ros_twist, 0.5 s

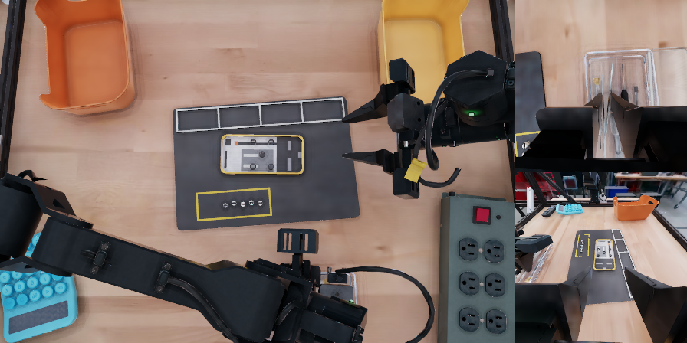R 54 -135 113, 3 82 -57, 100 -3 0, 49. L -167 -78 31, -1 -36 -93, -100 5 -1, 12. Camera -110 -5 699, 19 1 -98, 0 -100 -1

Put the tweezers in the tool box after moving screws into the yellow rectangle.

right_twist: {linear: {x: 0.000, y: 0.000, z: 0.001}, angular: {x: 0.00, y: 0.00, z: 0.00}}
right_gripper: {position: 0.050}
left_twist: {linear: {x: 0.001, y: 0.000, z: -0.001}, angular: {x: 0.03, y: 0.00, z: 0.00}}
left_gripper: {position: 0.017}
